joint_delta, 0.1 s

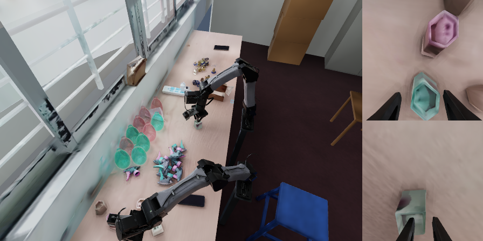R joints 22 105 72 -50 1 -22, 325 -93 58, 10 4 -99, 69 -72 4, 26. L joints 45 144 131 -49 19 31, 458 611 69, 52 8 -85, 16 -99 1, 60. Camera 195 756 949, 19 -66 -73, -96 -27 0

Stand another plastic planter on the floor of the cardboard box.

R502501503503503507501 L495506490511490496501
